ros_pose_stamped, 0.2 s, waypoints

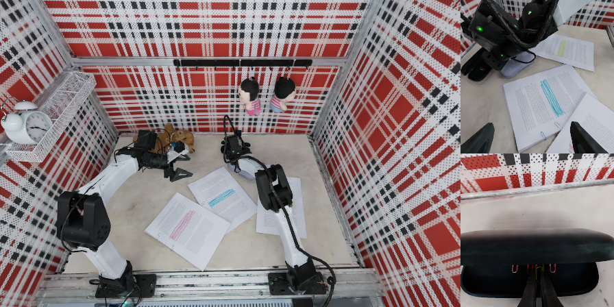R 606 -111 41, 76 -9 -64, -12 -99 0, 7. L 385 102 209, 16 -85 -51, -98 -21 3, 80. Camera -112 -52 899, 63 -2 -78, -2 -100 1
right_pose: {position: {x: 0.6061, y: -0.1109, z: 0.0411}, orientation: {x: 0.904, y: -0.057, z: 0.422, w: 0.025}}
right_gripper: {position: 0.0071}
left_pose: {position: {x: 0.3846, y: 0.1016, z: 0.2087}, orientation: {x: 0.679, y: -0.541, z: 0.377, w: 0.323}}
left_gripper: {position: 0.0804}

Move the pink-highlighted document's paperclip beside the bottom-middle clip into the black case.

right_pose: {position: {x: 0.6061, y: -0.1105, z: 0.0411}, orientation: {x: 0.904, y: -0.059, z: 0.422, w: 0.026}}
right_gripper: {position: 0.0246}
left_pose: {position: {x: 0.3847, y: 0.1016, z: 0.2086}, orientation: {x: 0.680, y: -0.541, z: 0.377, w: 0.320}}
left_gripper: {position: 0.0880}
